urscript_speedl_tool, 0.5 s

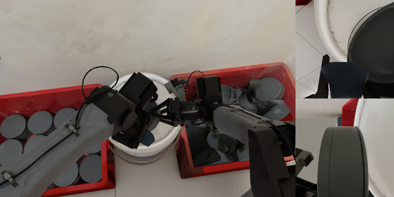R 20 617 246, -96 28 2, 28 96 7, 43. L -29 597 179, 18 98 7, 44 -14 89, 45. Camera 718, 0 90 44, 100 0 0

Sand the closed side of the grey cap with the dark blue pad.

speedl(in_tool([0.000, -0.002, 0.001, 0.01, -0.01, 0.01]), a=5) # right
rq_move(255) # right
speedl(in_tool([-0.001, 0.001, 0.000, 0.00, 0.00, 0.00]), a=5) # left
rq_move(244) # left
